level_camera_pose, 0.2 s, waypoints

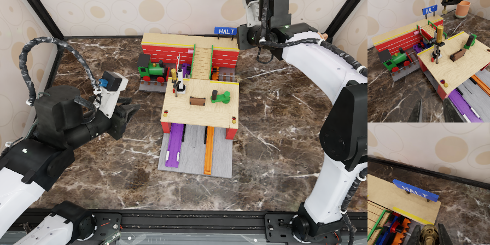R 178 518 564, -20 64 74, 97 0 26, 22. L -147 481 285, 53 49 69, 78 2 -62, 26. Camera 702, -2 90 44, 100 3 0
R544629391480564574597500526022 L463620321553549569578502438026

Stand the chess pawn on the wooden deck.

R529624386475564572595500532017 L463620321554548569578503437027
